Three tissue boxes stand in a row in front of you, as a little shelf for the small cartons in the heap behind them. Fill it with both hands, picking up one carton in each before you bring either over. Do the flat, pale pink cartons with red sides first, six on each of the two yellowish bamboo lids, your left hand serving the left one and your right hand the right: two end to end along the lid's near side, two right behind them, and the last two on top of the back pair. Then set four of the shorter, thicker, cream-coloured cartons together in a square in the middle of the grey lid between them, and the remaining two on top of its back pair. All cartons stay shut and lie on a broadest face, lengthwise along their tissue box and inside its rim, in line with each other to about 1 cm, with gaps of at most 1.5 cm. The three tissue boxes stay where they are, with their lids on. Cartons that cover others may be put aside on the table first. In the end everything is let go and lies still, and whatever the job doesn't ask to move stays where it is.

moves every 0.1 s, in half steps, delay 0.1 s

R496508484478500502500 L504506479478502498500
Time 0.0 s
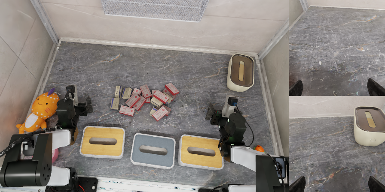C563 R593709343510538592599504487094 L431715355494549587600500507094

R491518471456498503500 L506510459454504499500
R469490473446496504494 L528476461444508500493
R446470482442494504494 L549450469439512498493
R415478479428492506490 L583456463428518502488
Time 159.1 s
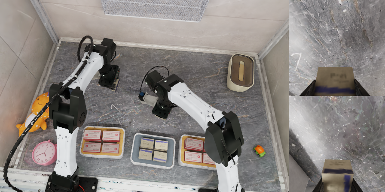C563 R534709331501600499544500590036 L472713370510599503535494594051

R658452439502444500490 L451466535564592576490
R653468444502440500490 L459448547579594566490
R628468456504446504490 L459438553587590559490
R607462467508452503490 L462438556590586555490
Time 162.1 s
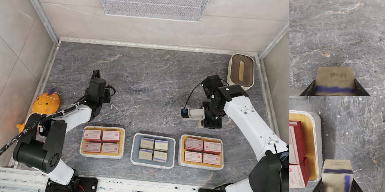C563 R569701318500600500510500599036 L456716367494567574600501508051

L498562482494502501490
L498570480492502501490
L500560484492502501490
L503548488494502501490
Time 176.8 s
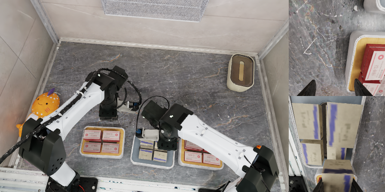C563 R526700298501600499513501599036 L473700328499600501496501400056

R486530505 L511506509502514496500
R486524505 L509506507500510496500
R485514506 L509506507500506496500
R486510505 L509506505
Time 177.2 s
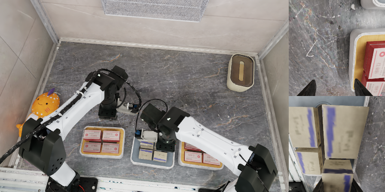C563 R526704298501600499515501599036 L473700329500600502490502401056

R488506503 L507506505
R490504501 L504506504
R492504501 L502504502
R494504501
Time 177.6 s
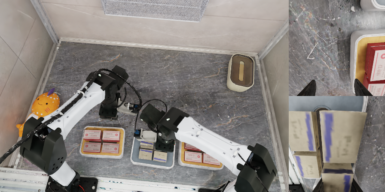C563 R525705298501600500515500599036 L474701329501600501489501401056

R494502501
R496502500
R498502500502500500514
R498502500502500498509
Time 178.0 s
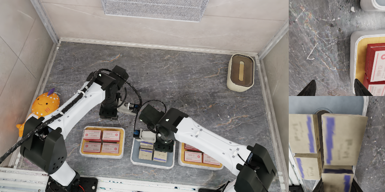C563 R524705298500600500515500599037 L474701329501600501489501401056

R500500502502500498507
hold
hold
hold
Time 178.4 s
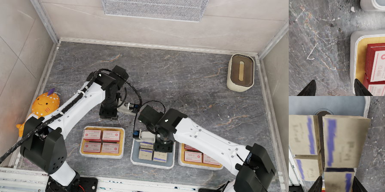C563 R524705298501600500515500599045 L474701329501600501489501401056

hold
R504474498498500498500
R506452495
R525432511
R547426527500498500500
R594456548
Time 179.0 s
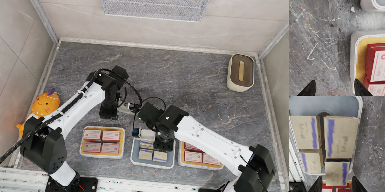C563 R525698300501600500515499599045 L474701329501600501489501401056

R630482565500492500500
R648504571500488500500
R648518571500482502500
R620518566502478504500
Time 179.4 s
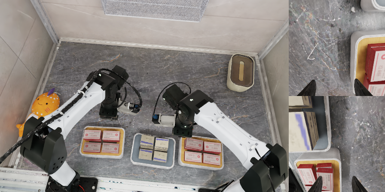C563 R548699312503600498520501598045 L474701329501600501489501401056

R597514558504478504500
R552506535504478504500
R520504516502480504500
R502504502500484502500
